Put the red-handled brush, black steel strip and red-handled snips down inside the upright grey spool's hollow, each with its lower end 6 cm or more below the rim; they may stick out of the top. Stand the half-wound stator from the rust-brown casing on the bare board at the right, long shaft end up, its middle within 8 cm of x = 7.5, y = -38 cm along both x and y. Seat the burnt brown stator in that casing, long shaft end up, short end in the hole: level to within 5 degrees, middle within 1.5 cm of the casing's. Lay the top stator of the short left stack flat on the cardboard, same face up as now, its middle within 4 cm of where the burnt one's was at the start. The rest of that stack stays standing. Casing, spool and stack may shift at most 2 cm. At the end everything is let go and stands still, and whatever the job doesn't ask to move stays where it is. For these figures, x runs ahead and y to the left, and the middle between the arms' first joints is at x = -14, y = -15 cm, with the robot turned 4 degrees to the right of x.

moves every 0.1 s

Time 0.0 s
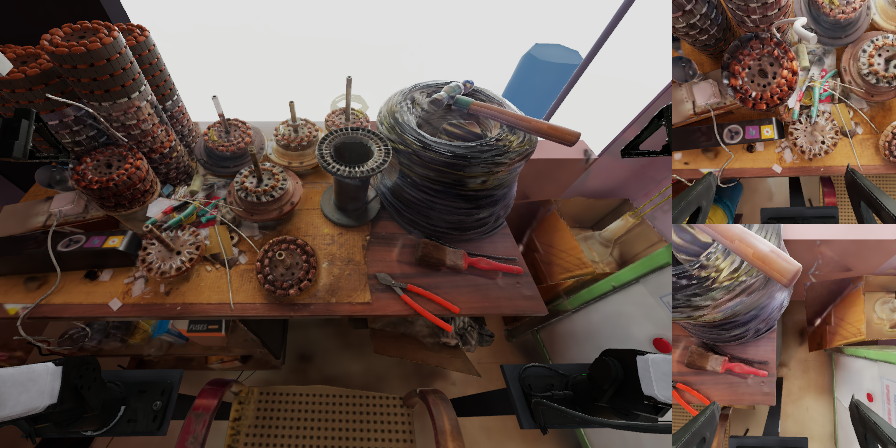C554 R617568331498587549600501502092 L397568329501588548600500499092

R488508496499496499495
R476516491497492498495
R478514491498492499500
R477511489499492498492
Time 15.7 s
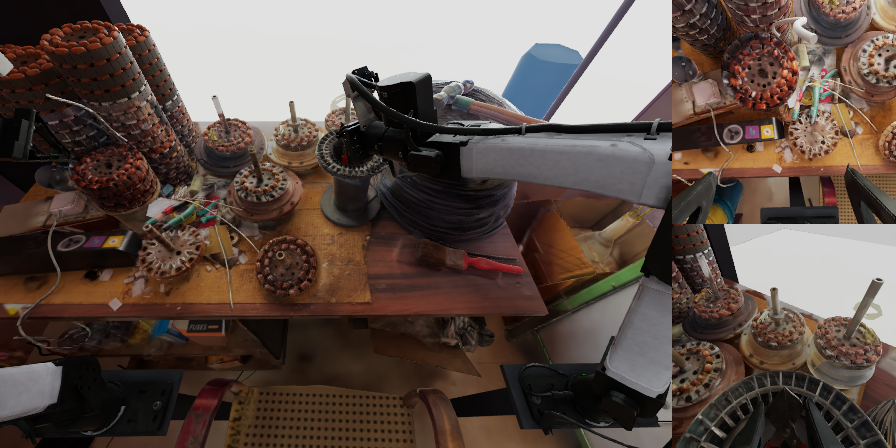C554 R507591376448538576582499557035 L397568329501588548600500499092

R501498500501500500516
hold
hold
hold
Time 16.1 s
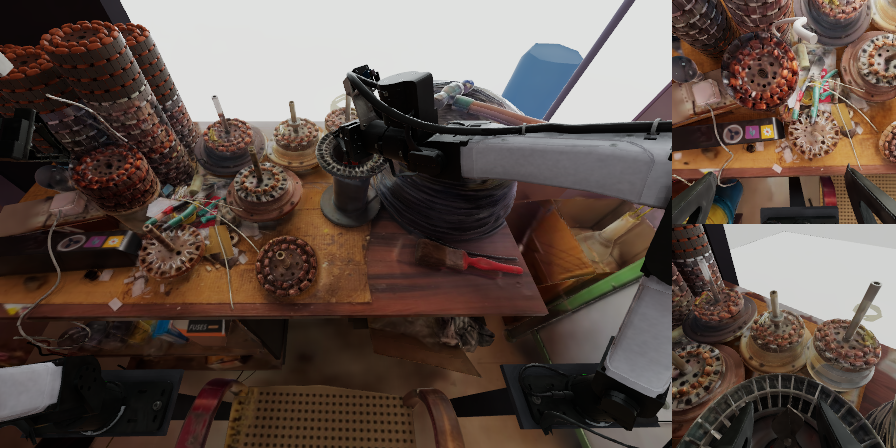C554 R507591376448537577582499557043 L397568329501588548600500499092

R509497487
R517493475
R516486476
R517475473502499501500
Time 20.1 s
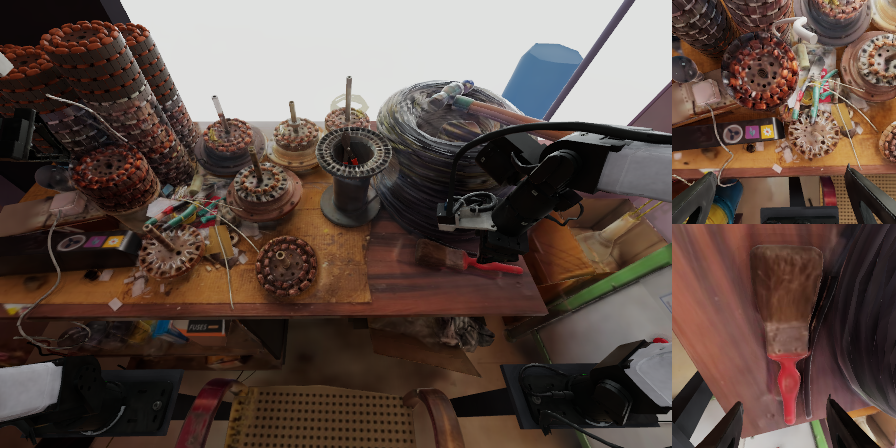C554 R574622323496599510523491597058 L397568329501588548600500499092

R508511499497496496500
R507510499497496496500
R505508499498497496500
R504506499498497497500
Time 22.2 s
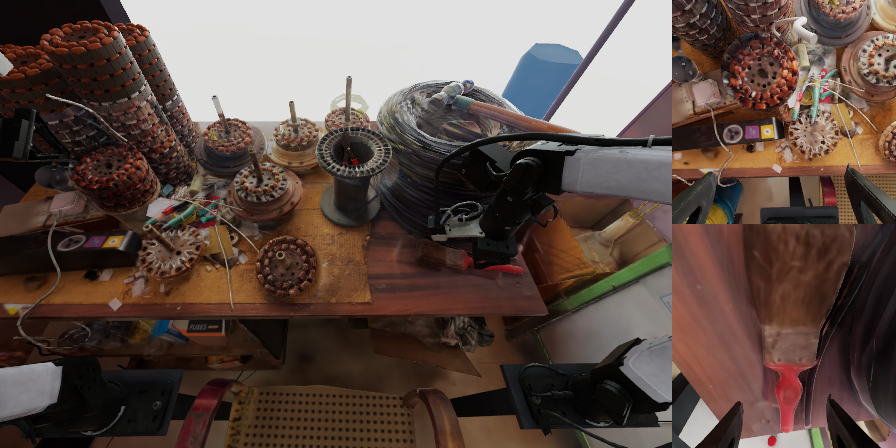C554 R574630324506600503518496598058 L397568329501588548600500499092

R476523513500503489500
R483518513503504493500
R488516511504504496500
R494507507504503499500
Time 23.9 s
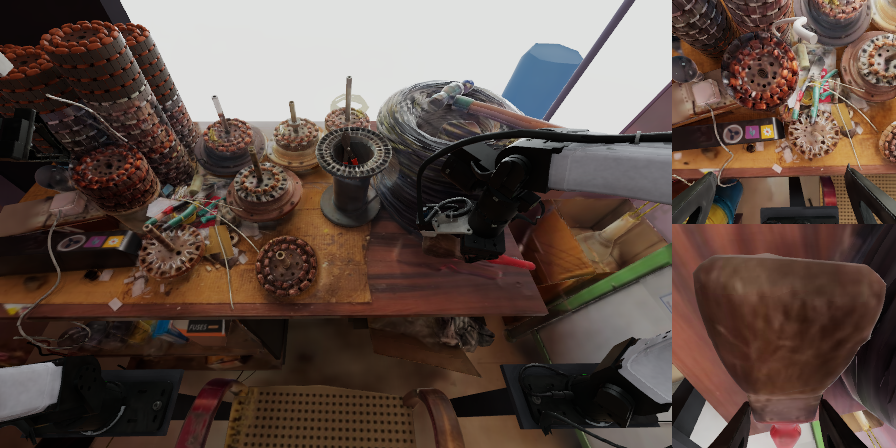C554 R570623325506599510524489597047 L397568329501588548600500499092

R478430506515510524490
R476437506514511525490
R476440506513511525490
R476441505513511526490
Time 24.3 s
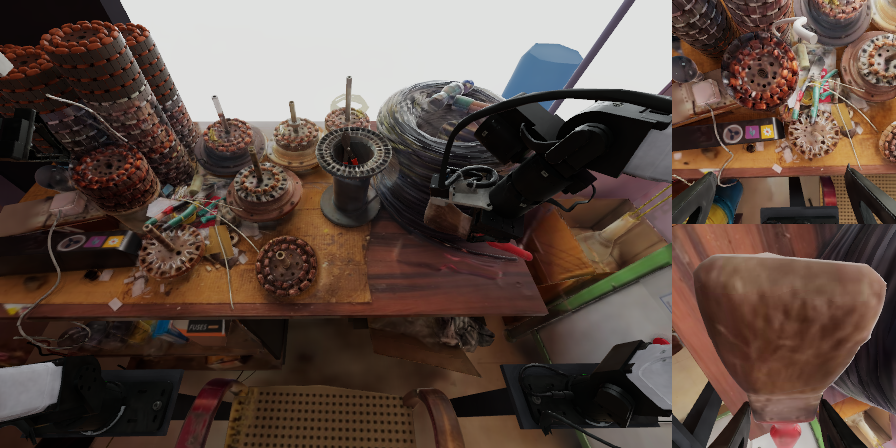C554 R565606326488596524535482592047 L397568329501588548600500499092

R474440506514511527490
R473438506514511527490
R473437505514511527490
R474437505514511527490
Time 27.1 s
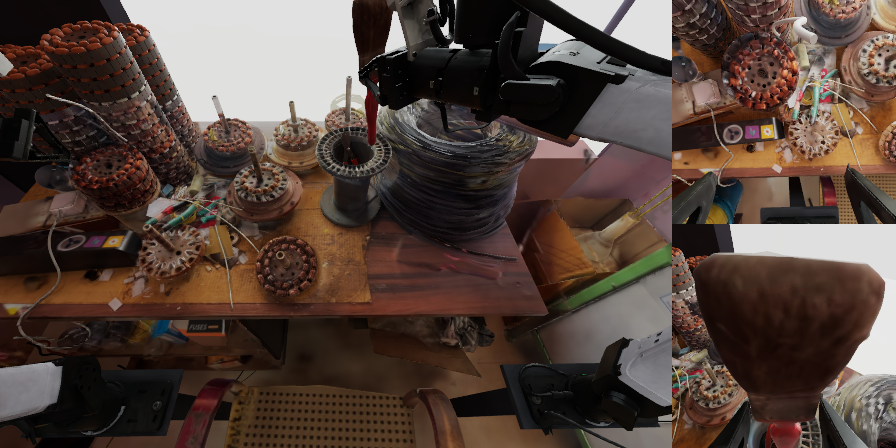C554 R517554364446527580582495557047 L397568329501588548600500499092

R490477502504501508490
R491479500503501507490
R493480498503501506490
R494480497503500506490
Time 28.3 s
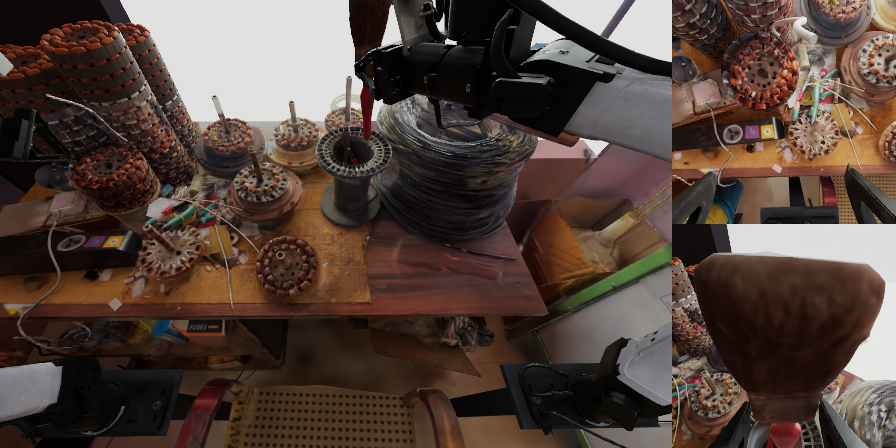C554 R515553366446525581583496556047 L397568329501588548600500499092

R495483496502500505490
R495484496502500505490
R495484496502499505490
R495484496502499505490
R495484496502499505490
R495484496502499505490
R495484496502499505490
R495485496502499505490
R497488497501500503490
R499494498
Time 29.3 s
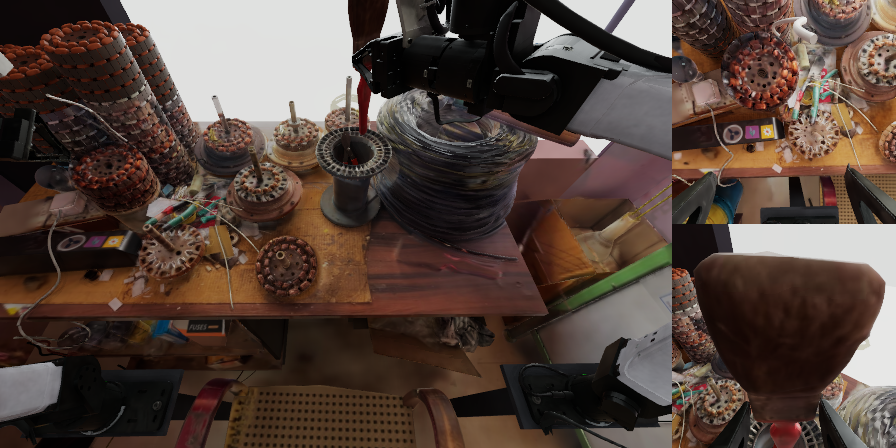C554 R514550365445521581582497557047 L397568329501588548600500499092

R500496499
hold
hold
R499515500
R499530501499500500490
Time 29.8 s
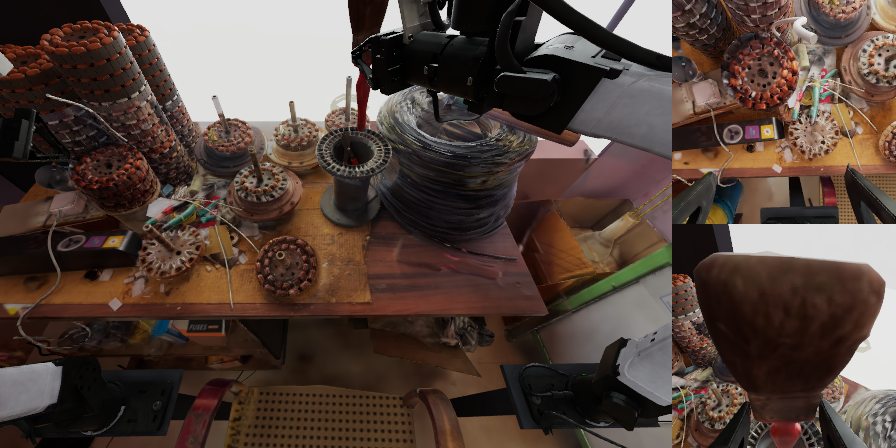C554 R514549365445519581582498557047 L397568329501588548600500499092

R499547501497500498490
R501557500495500496490
R501544500496500497490
R501544500496500497490
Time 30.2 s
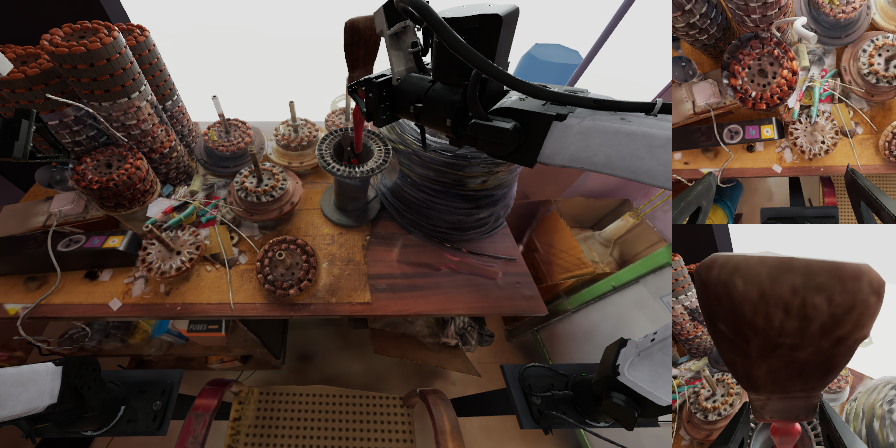C554 R513562366445521581582498557047 L397568329501588548600500499092

R501547501497500498490
R501549501496500497490
R501554501495500496490
R501551501495500496490
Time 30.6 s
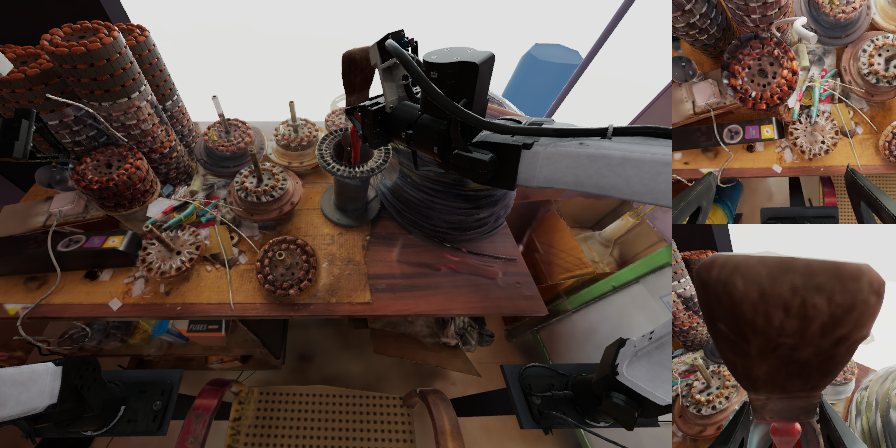C554 R513573367445522581583498556047 L397568329501588548600500499092

R502547501496500496490
R502537500496500497490
R503532499496500497490
R503529499497500498490
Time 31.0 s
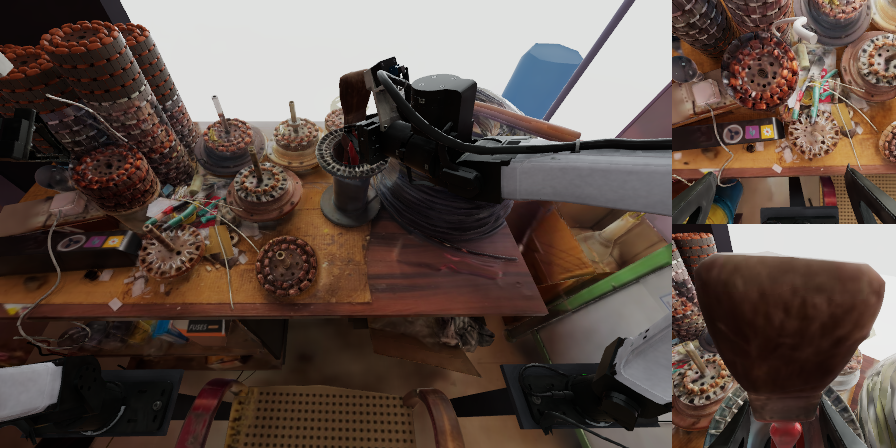C554 R512581367446524580583498556047 L397568329501588548600500499092

R503529499497500498490
R504531499497500497490
R504527498497500497490
R504523498497500497490
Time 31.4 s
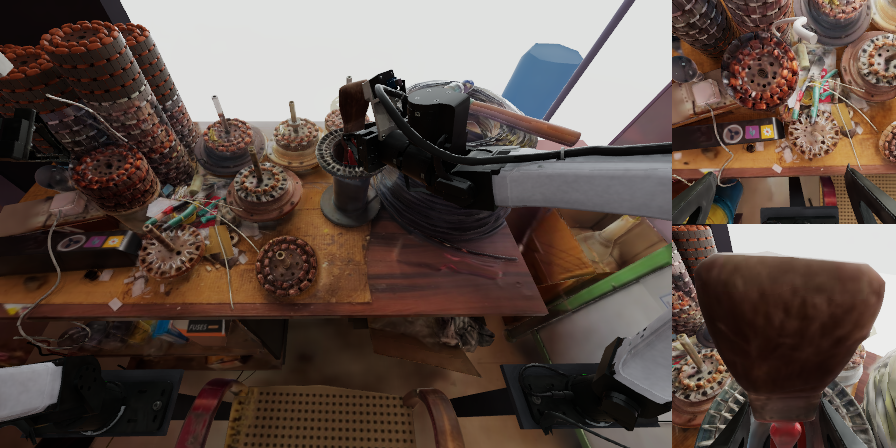C554 R512586367446525580583498556047 L397568329501588548600500499092

R504522498497500498490
R504523499497500498490
R504525498497500497490
R504525498497500497490
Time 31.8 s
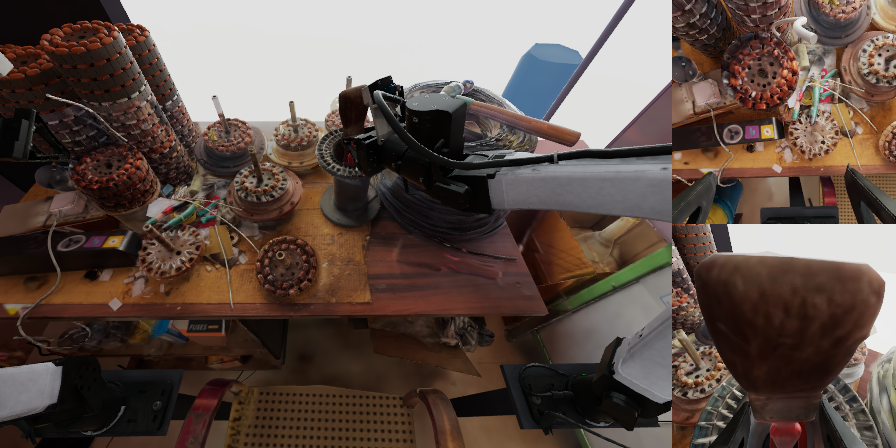C554 R512588367446525580583498556047 L397568329501588548600500499092

R504520498497500498490
R504517498498500498490
R504515498498500498490
R504516498497500498490
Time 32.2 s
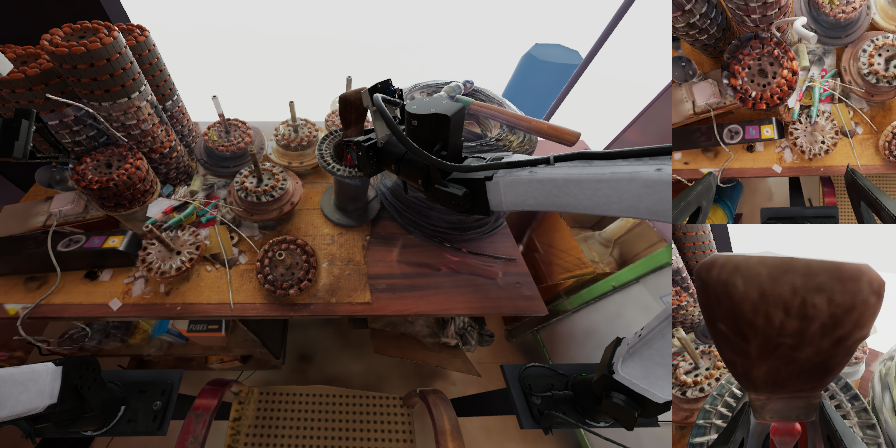C554 R512589367446525580583499556047 L397568329501588548600500499092

R504516498497500498490
R504516498497500498490
R504516498498500497490
R504516498498500497490
R504516498497500497490
R504516498498500497490
R504516498498500497490
R504516498498500497490
R504516498498500497490
R504516498497500497518
R504513499498500498518
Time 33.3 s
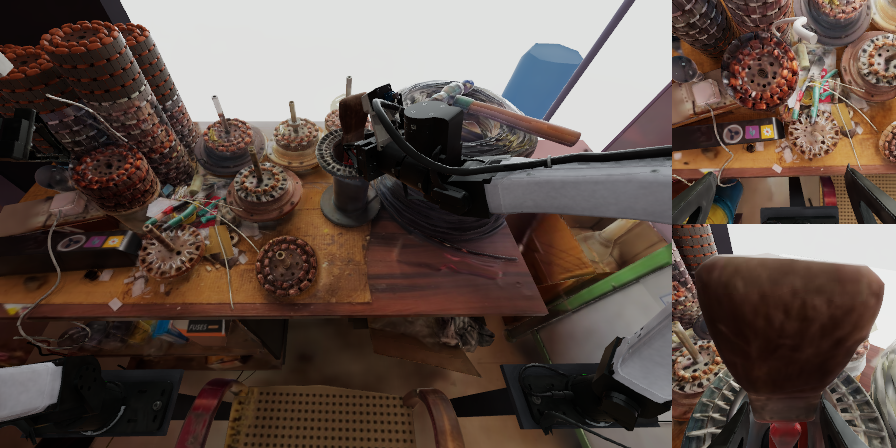C554 R512591367446526580583498556055 L397568329501588548600500499092

R503507499499500499515
R503507499
R502506499
R502506500
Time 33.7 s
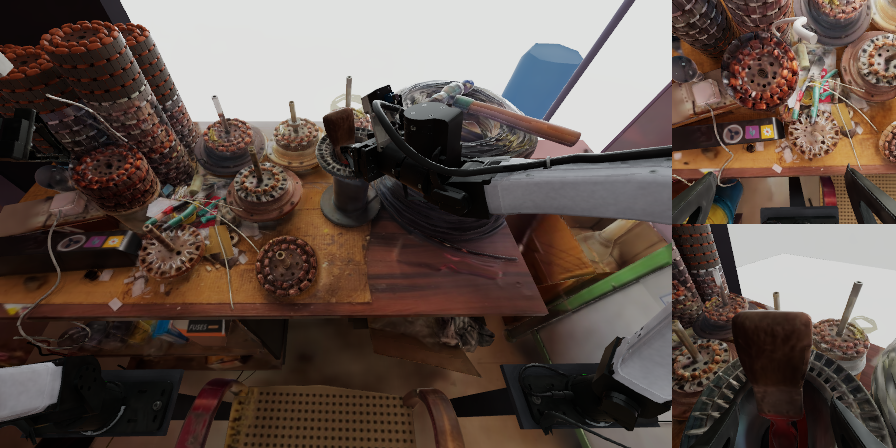C554 R513591367446527580583498556063 L397568329501588548600500499092

R511501488
R519498476
R519492475
R521486471500501501500
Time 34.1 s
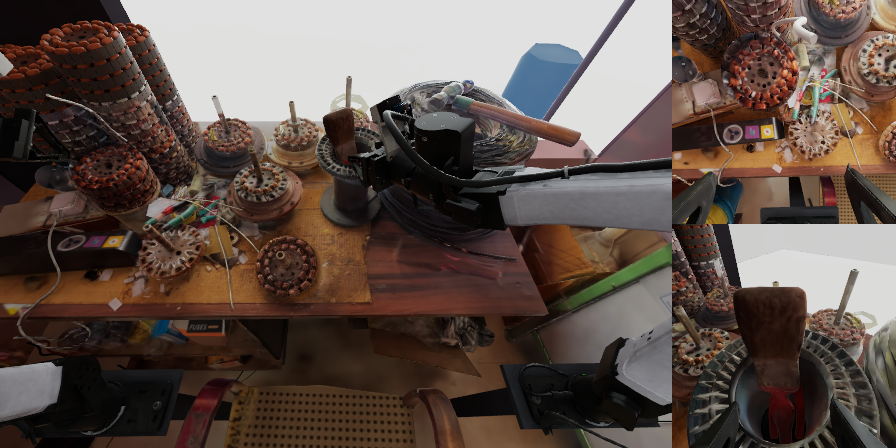C554 R517593361446529579582499557063 L397568329501588548600500499092

R524484469499503502500
R527483468499504502500
R531483470496510505500
R535489471492516507500
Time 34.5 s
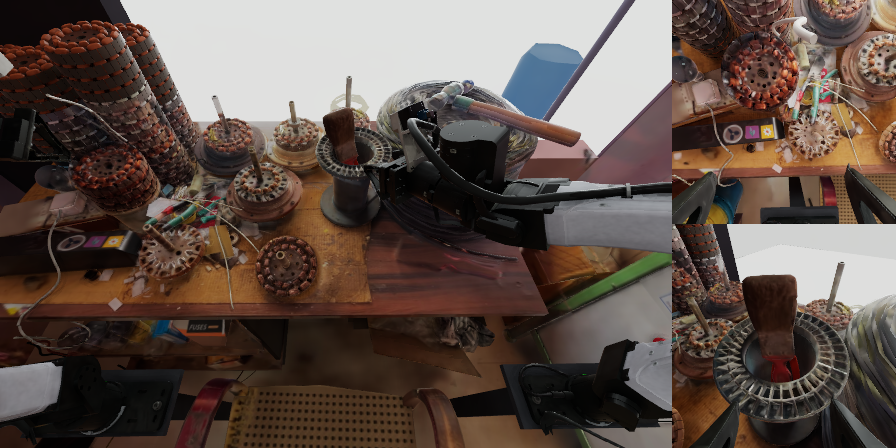C554 R524591351450532580585501553063 L397568329501588548600500499092

R528492480493514507500
R528494486493517509494
R530499487491520510494
R532502485489523511494
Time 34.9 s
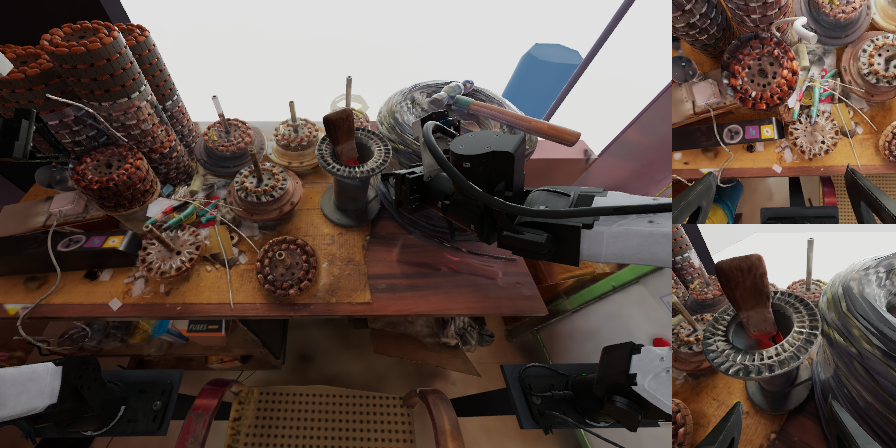C554 R532593345461539583592510538057 L397568329501588548600500499092

R533499487489525512500
R533498488489526513500
R532496490490526514500
R530491491492526516494
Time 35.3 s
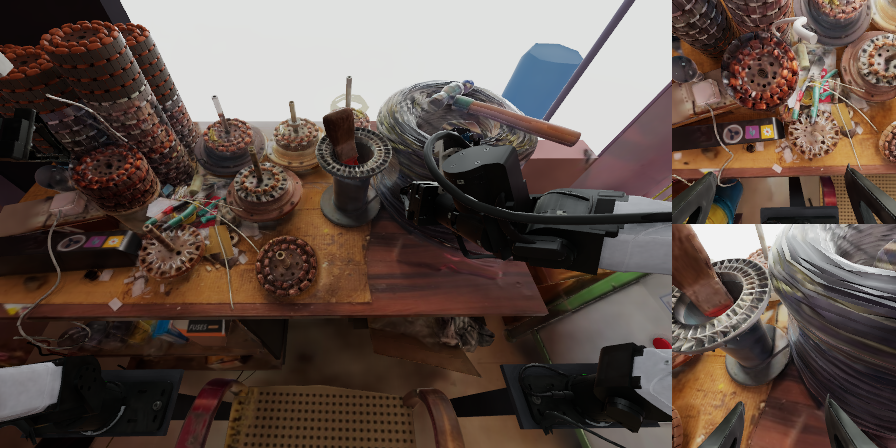C554 R542599340479552583598517514054 L397568329501588548600500499092

R528486492493526517494
R526483492494526517494
R524484492494527517500
R524485492494527517500
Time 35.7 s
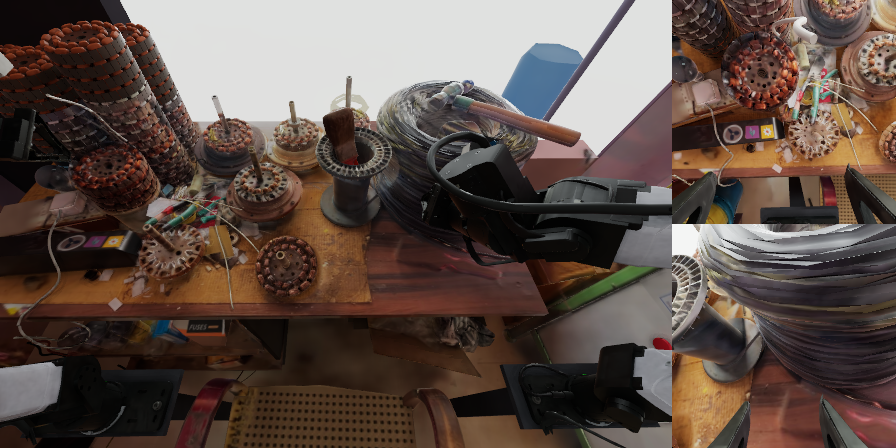C554 R551601336496562578596524486047 L397568329501588548600500499092

R523487492494527517500
R523490492494526517494
R524492492494526516494
R524494492493526516495
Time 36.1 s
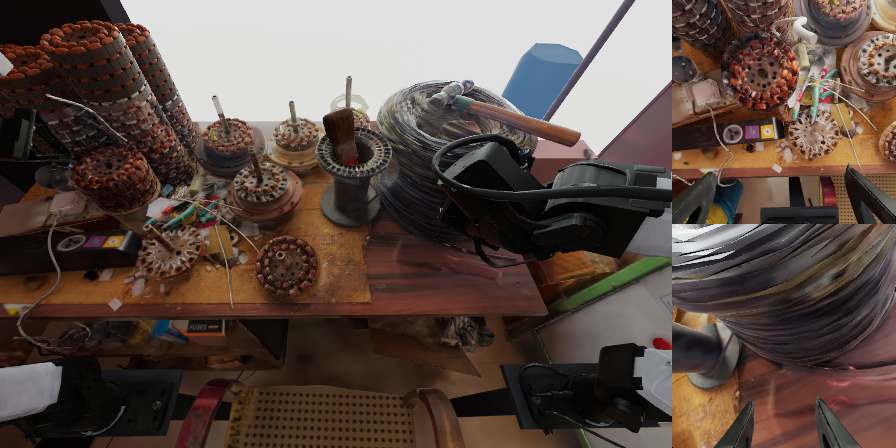C554 R558603331508571570588528461042 L397568329501588548600500499092

R524495493493527516500
R524497494492527516500
R524500493491526515500
R524503493490525514494
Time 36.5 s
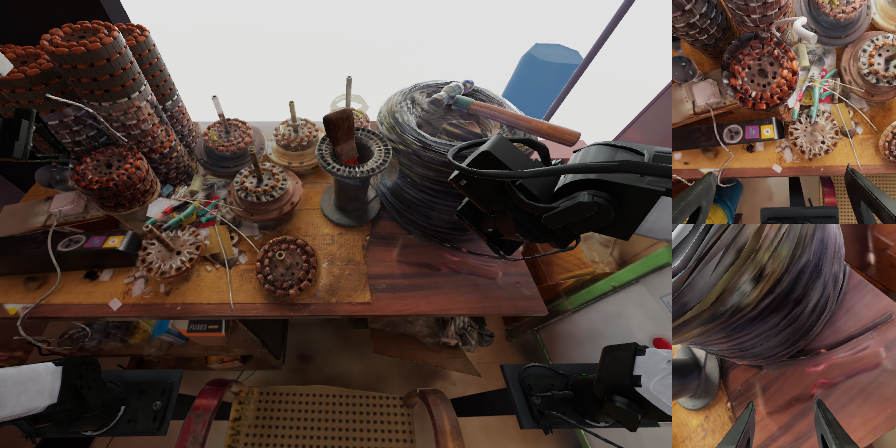C554 R567604327517580558572530437039 L397568329501588548600500499092

R523505493490525514494
R523507494490525513495
R523509494489524513500
R524511495488524512500
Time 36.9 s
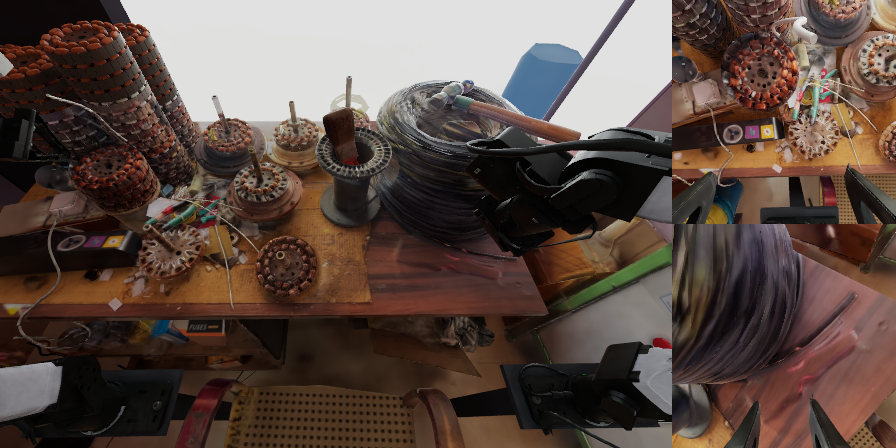C554 R575608325520588543550528418033 L397568329501588548600500499092

R524514495488523512500
R524517496487523511500
R525520495486522510500
R527526494485522510500
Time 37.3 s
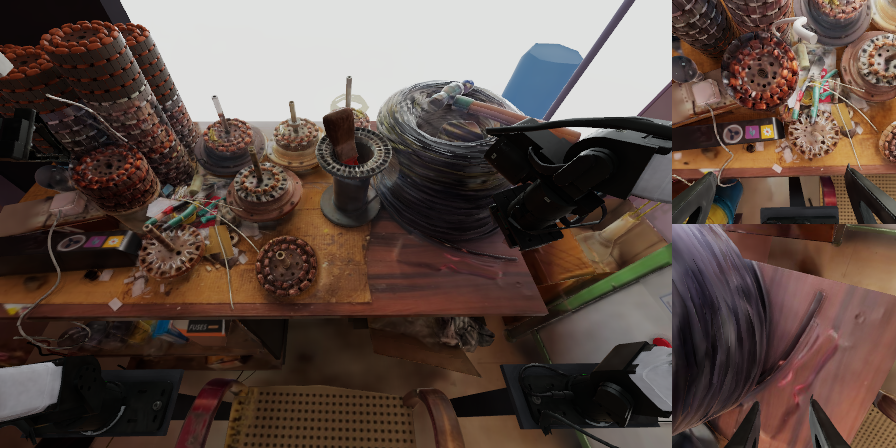C554 R584613326519595527525521406033 L397568329501588548600500499092

R527528494485521510500
R519522493488514507500
R515519494490512506500
R514517496491511506500
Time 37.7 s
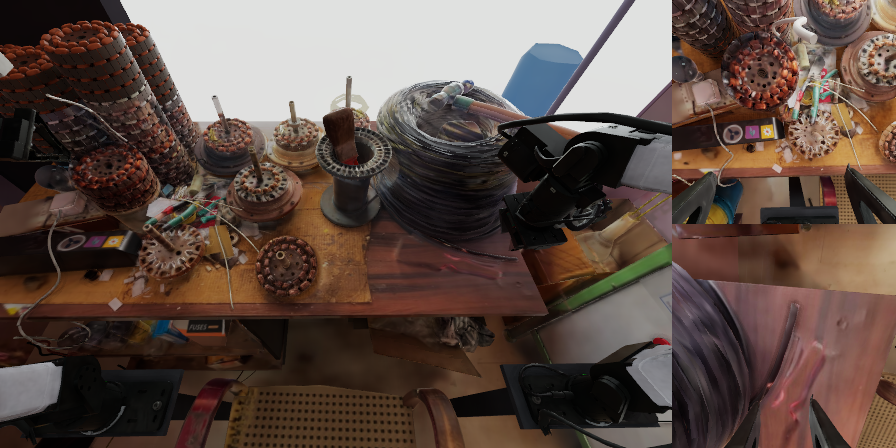C554 R590619326515598512508511401033 L397568329501588548600500499092

R516518497491512505500
R514517496492510504500
R509512495494507503500
R509509495495506503500
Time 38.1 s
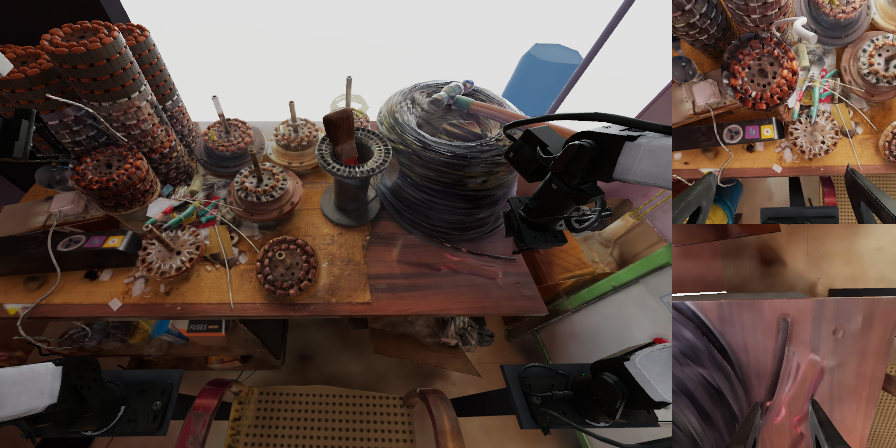C554 R593623326513599505499505400033 L397568329501588548600500499092

R508509496496506503500
R510510496495506502500
R509510496495506502500
R510510496495506502500
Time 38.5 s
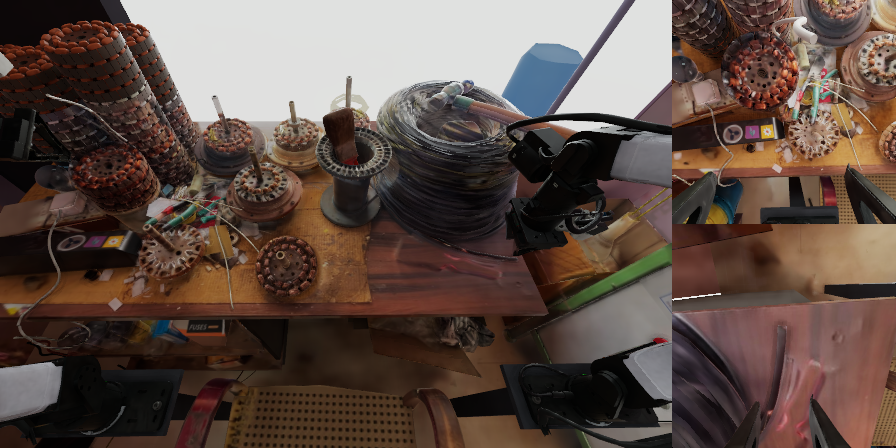C554 R595626326511599501494502400033 L397568329501588548600500499092

R509509496495506502500
R507507496496504501500
R505504496497503501500
R504502496498502501500
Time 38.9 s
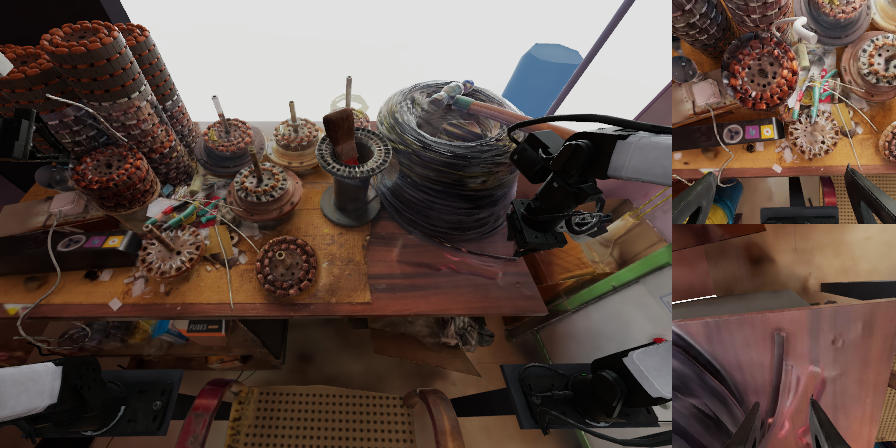C554 R596627326510600498491499400033 L397568329501588548600500499092

R504502496
R504502496
R504502496
R504502496
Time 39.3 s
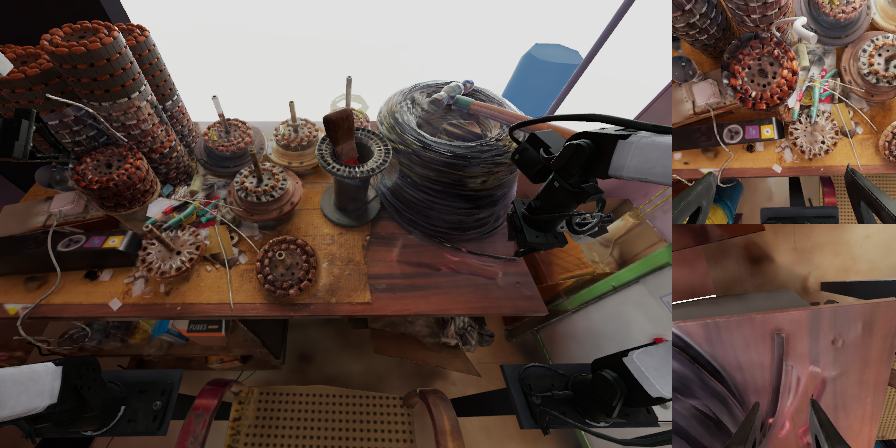C554 R597627326509600498491499400033 L397568329501588548600500499092

R503502496
R502501497
R501500498
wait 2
R502510501501502504500
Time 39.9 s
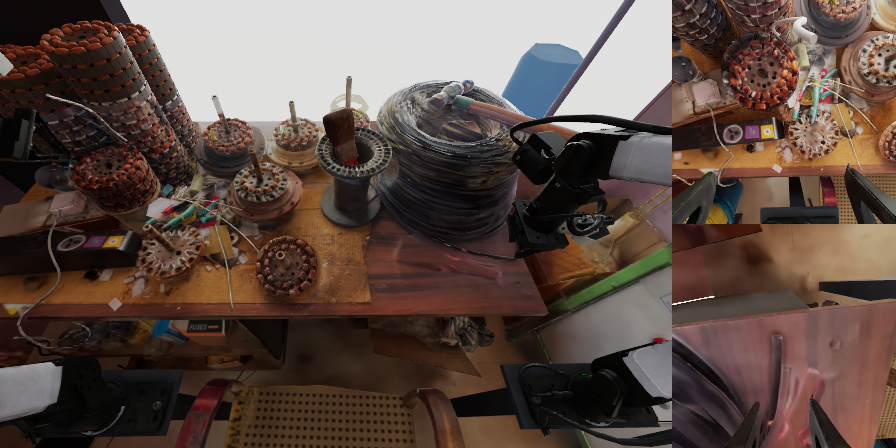C554 R597628326508600498489498401033 L397568329501588548600500499092

R504518503502503509500
R503515501500502508500
R500514499499500508500
R497514502500499507500
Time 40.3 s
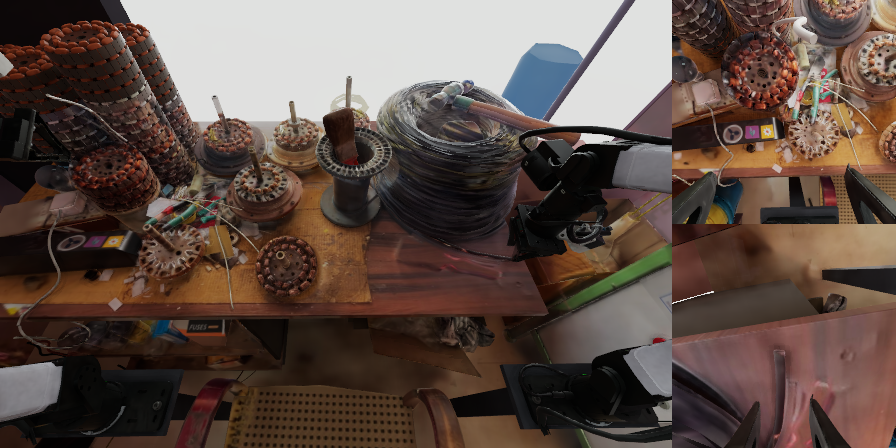C554 R599633327501600499485499401033 L397568329501588548600500499092

R499515500500499507500
R499513500500499506500
R499509500500498504500
R498508500500498503500
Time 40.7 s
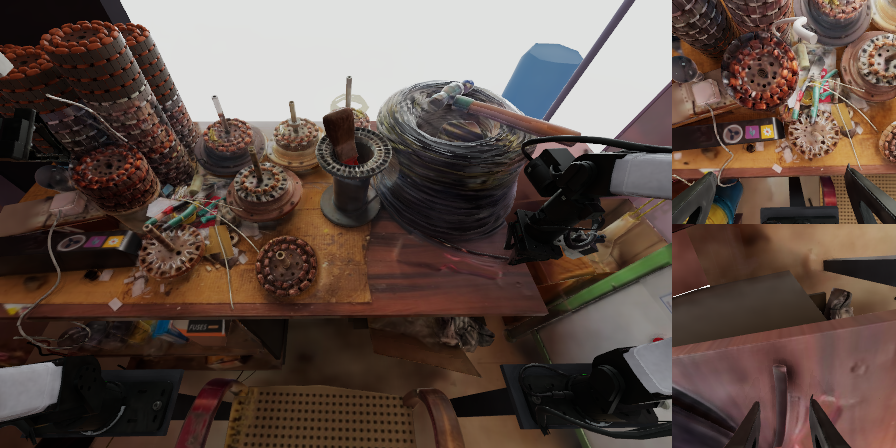C554 R599637327495600499484498401033 L397568329501588548600500499092

R498509500
R499510500
R499510500
R499506500
